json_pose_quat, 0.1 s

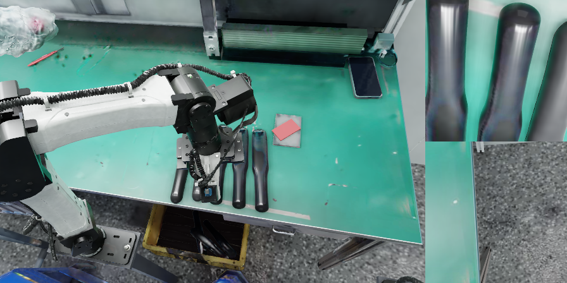R 238 -397 299, 53 -3 -85, -5 -100 0, 94. L 195 103 126, 3 -6 -100, -22 97 -7, 88. Camera -83 -2 717, 48 17 -86, 19 -98 -9
{"right": {"position": [0.238, -0.397, 0.299], "rotation": [0.008, 0.961, -0.023, 0.275], "gripper": 0.094}, "left": {"position": [0.195, 0.103, 0.126], "rotation": [0.009, -0.113, 0.993, -0.033], "gripper": 0.088}}

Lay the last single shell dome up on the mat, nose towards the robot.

{"left": {"position": [0.194, 0.113, 0.211], "rotation": [-0.065, -0.176, 0.978, -0.088], "gripper": 0.094}}
